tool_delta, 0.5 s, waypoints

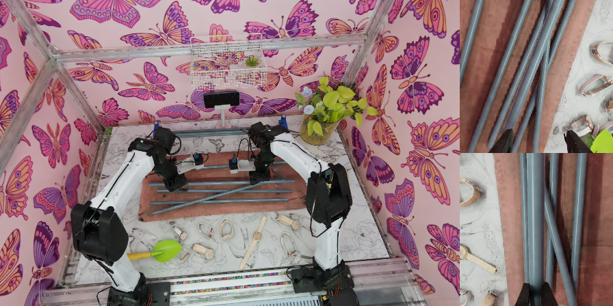R 74 831 440, -28 95 -16, -2 16 99, 12. L -173 787 409, 34 94 4, 38 -10 -92, 49. Camera 943, -1 83 56, 100 1 0

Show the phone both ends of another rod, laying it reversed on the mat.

R539461492500547583488 L576516492498536427501
